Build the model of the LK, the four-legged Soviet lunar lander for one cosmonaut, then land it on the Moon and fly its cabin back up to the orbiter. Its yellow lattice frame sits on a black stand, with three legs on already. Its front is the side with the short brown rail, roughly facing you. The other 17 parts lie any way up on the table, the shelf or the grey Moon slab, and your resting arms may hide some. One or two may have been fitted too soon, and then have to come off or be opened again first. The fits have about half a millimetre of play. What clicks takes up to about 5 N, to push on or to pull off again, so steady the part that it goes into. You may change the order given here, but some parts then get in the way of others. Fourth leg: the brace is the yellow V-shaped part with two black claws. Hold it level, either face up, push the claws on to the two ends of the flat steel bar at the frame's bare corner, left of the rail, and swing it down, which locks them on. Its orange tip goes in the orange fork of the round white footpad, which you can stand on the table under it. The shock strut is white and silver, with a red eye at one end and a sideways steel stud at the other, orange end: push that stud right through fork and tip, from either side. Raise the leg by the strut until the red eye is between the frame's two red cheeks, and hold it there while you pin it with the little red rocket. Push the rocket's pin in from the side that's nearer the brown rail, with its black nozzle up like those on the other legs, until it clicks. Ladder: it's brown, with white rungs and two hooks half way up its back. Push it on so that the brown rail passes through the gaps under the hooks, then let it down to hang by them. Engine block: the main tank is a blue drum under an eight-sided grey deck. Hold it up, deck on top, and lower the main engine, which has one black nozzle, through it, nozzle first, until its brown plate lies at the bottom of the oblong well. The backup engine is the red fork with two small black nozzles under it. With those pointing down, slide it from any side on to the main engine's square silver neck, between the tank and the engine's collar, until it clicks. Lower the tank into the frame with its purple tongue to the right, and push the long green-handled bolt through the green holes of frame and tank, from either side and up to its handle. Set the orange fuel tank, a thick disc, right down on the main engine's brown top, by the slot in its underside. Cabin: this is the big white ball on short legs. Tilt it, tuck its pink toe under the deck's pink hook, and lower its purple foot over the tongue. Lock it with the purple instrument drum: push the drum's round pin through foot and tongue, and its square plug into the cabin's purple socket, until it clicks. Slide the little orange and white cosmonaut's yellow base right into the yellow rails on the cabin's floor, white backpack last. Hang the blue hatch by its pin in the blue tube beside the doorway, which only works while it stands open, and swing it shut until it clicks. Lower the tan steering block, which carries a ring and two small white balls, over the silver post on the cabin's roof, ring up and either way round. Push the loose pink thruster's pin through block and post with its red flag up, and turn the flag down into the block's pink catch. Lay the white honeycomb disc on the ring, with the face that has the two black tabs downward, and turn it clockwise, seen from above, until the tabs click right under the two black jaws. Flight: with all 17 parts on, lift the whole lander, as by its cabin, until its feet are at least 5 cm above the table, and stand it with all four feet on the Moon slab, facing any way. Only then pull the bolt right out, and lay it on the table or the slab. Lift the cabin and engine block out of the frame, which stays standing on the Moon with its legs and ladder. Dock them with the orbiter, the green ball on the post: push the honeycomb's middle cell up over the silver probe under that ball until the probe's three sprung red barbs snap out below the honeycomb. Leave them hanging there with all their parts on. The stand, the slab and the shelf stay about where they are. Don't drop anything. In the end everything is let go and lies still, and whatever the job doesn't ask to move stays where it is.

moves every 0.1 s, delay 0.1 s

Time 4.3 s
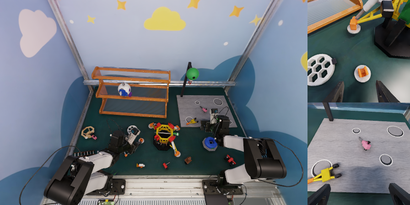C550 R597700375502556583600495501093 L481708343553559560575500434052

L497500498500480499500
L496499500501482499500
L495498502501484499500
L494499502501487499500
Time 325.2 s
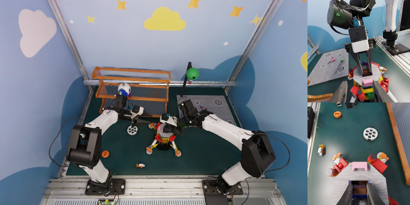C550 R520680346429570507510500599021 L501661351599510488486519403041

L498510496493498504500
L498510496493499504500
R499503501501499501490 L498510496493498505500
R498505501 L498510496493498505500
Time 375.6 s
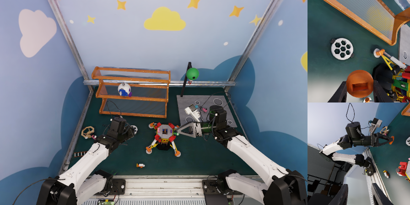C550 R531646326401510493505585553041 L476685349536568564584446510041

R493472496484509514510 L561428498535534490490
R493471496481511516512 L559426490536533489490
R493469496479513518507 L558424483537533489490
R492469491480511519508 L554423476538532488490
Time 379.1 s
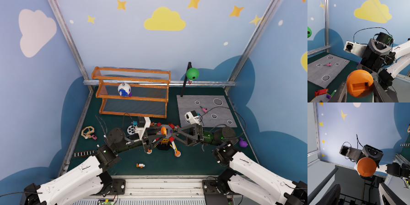C550 R525632316402481506483597517061 L514634318595493530528479406041

L499483490505504495490
L499483490505504495490
L499484491505503495490
L500487493504503496490
L500491496503502497490
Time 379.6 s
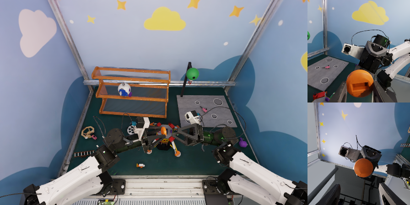C550 R526632316402481506482597518061 L514631317595489528525482405041

L500494497
L500496498
L500497499
L500498499
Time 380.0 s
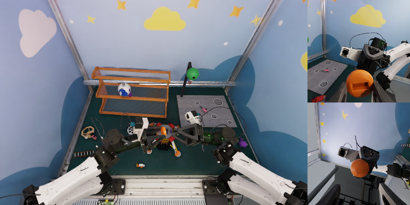C550 R525632316402481506482597518061 L514629316595487527524483405041

L501498499
L500498499
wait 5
R495500501
R491498502500501499500
R487495503
R487490504502502500500
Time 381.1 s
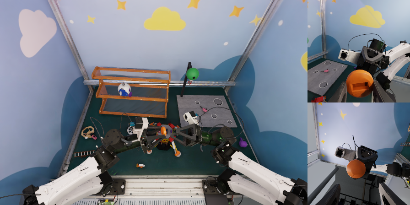C550 R523634316402482505483597515061 L514629316595486526524483404041

R492487504504502500500
R492487504504502501500
R492488503504502501500
R491489502503502501500
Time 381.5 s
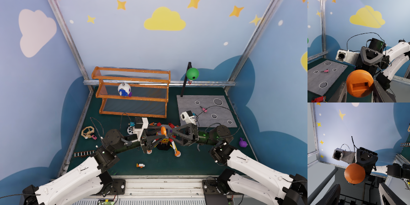C550 R520632316402483506484597516061 L514629316595486526524483404041

R492488502503501501500
R492488502503501501500
R491488502503501500500
R493489501503501500500
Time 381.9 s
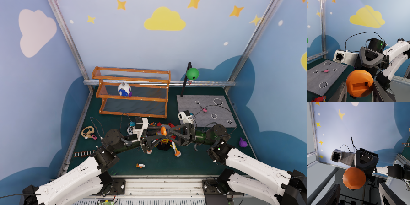C550 R517632316402483506484597515061 L514629316595486526524483404041

R496490501504501501500
R498491502503501501500
R499492502503501501500
R500491501503500501500
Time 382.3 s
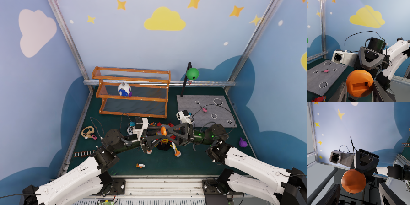C550 R516632317402483506484598515061 L514629316595486526524483404041

R500490500504500501500
R500490500504500501500
R500490500504500501500
R500490500504500501500
R500490500503500501500
R500492500
R500496500
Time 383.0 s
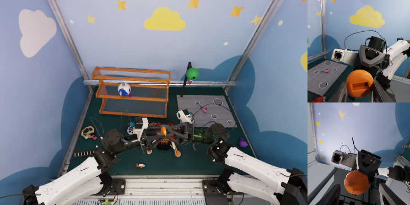C550 R516630317402482506483597518061 L514629316595486526524483404041

hold
hold
R497498500
R494498501501501499500
R494498501
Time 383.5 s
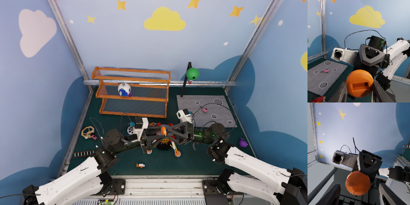C550 R515629317402482506484597518061 L514629316595486526524483404041

R493497500
R493497501
R494497500501500499500
R496498502
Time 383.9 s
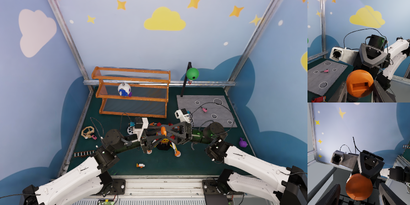C550 R513629316402483505484597519061 L514629316595486526524483404041

R498499502
hold
hold
hold
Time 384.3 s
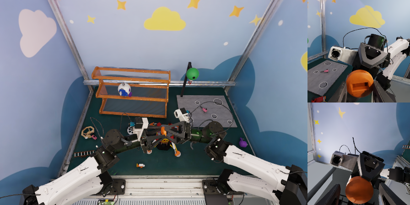C550 R513629317401484505485597519061 L514629316595486526524483404041

hold
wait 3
R500500500499500500467
R500500500499501500467
R500500500500500501482
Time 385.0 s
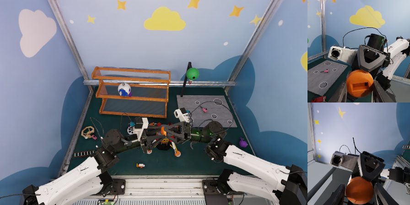C550 R513628317401484505485597520041 L514629316595486526524483404041

R500500500499500500487
R500500500499500500487
R500500500500500500487
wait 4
L500500500499500500519
L501500500500500500519
